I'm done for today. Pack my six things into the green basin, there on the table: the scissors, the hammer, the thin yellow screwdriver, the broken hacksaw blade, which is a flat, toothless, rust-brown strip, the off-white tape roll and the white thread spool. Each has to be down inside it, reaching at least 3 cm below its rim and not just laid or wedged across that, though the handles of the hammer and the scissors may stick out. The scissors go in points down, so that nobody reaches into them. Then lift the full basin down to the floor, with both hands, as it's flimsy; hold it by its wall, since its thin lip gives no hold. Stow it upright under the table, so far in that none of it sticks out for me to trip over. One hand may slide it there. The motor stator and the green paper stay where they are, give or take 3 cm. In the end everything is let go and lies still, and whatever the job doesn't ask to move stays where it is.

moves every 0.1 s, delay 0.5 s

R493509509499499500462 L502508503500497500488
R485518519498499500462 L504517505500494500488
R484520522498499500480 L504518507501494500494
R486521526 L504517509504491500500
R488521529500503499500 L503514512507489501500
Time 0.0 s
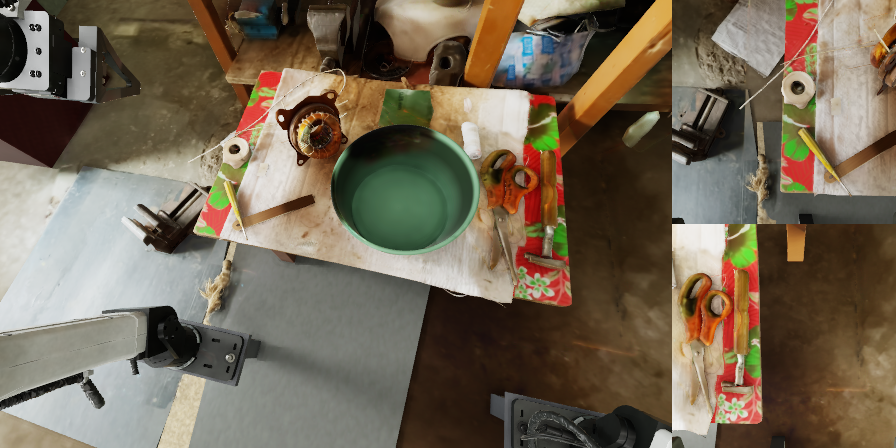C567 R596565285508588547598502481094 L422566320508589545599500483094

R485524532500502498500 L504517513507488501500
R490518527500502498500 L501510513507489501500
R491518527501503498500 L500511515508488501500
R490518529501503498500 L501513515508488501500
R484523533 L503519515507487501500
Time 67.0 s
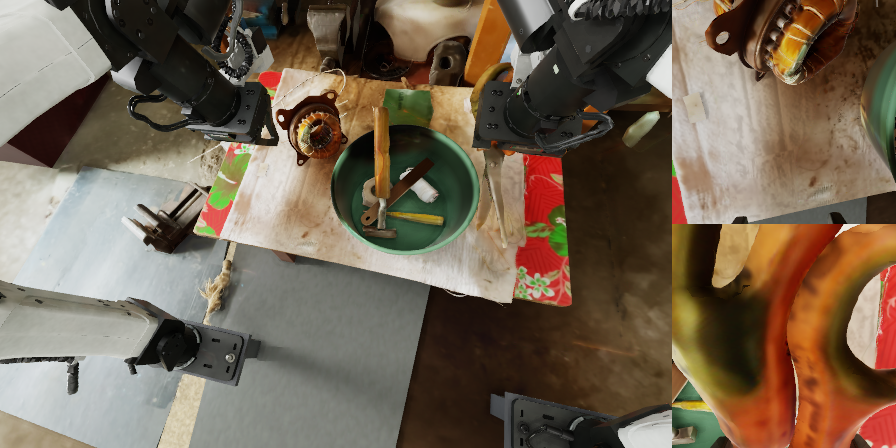C567 R543595314504595531598502481051 L462598320523596516594482471037

R475507527516505499490
R482516521512505500490
R488523516507505501490
R491516514506504501490
R492511512507503501490
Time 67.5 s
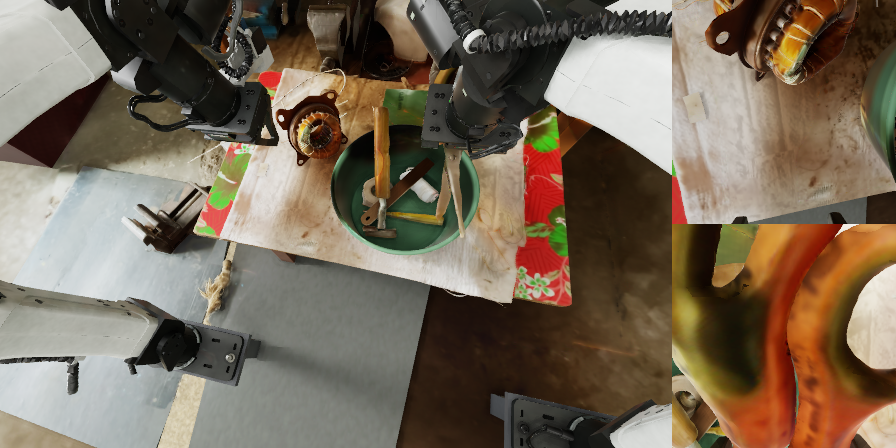C567 R528600319512591541598496480051 L462598320523596516594482471037

R493506511507502502490
R494507509507502501490
R495505509507501501490
R494504509506501501490
R495501510506501501490
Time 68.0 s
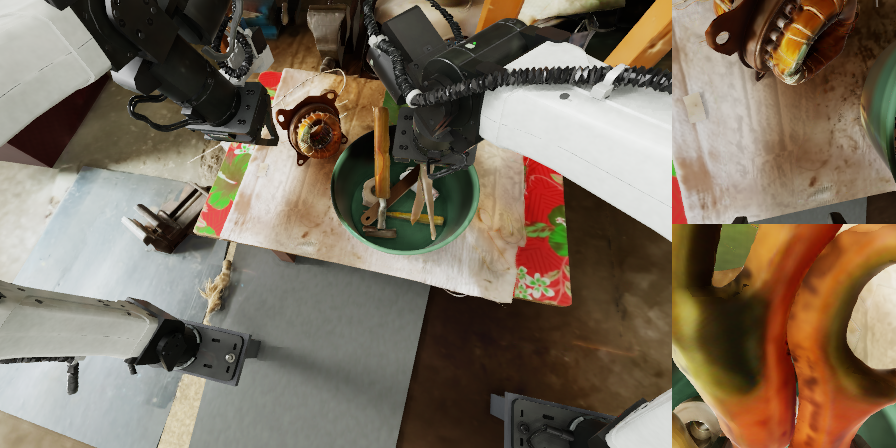C567 R525611320514590541597495478051 L462598320523596516594482471037

R495500509506501501490
R495502508505501501490
R495502508505501501490
R495502507505501501490
R495500507504501501490
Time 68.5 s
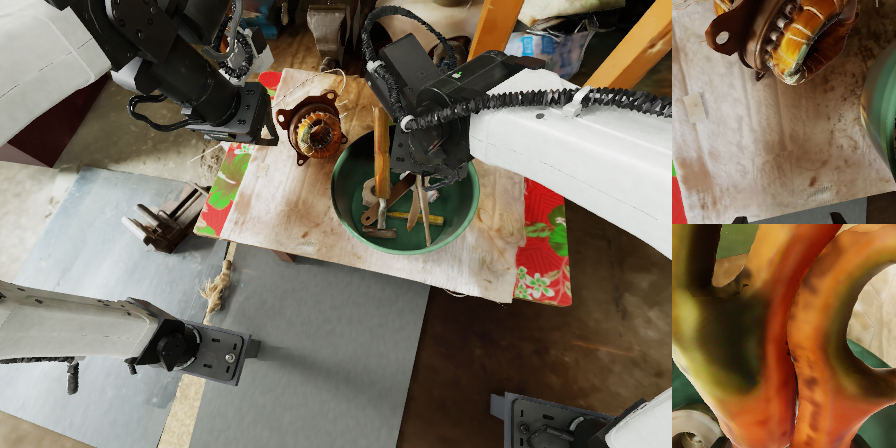C567 R524616320513590541597496477051 L462598320523596516594482471037

R495500506504501501490
R495499506503501502490
R496499506503500501490
R496499506503500501490
R496499506503500501490
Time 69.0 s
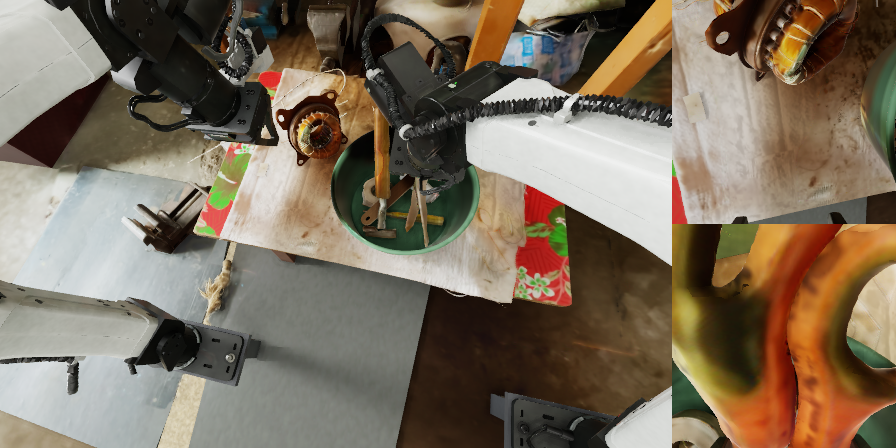C567 R524617320514590542597496477051 L462598320523596516594482471037

R496500506503500501490
R497500505
R498499504
R499500502
hold
hold
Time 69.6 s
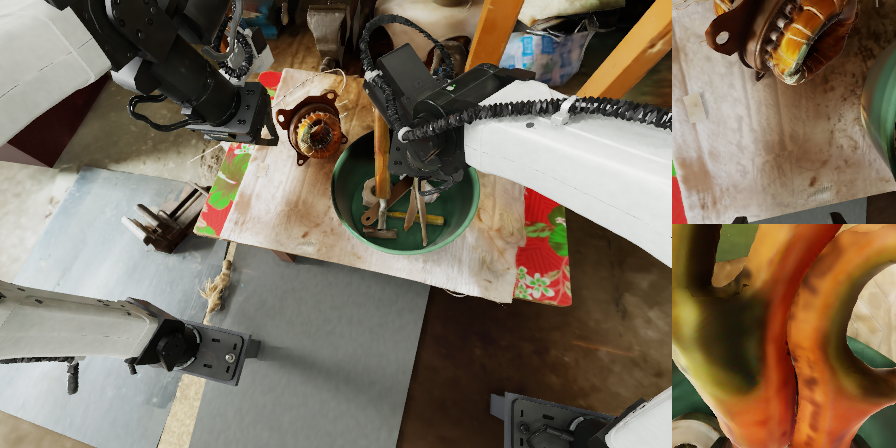C567 R524617321513589544597497477051 L462598320523596516594482471037

hold
hold
R501499500500501500516 L500500499500500500508
R501499500500501500516 L500500499500500500508
R501499500500500500515
